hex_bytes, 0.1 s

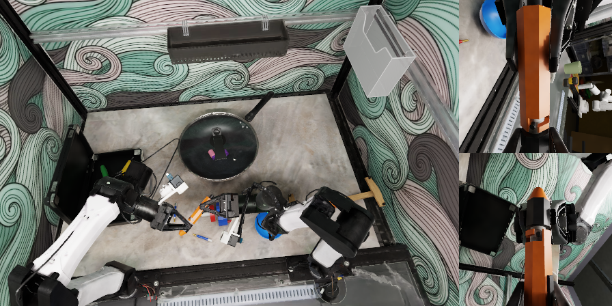R -90 739 270, -98 -17 -12, 20 -90 -38, 21. L -142 748 221, 85 46 -25, 32 -83 -46, 22. Camera 968, -2 86 52, 100 3 0

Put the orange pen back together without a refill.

81B7FE80980381B805FFF80E8037FD7FB80B811FFF
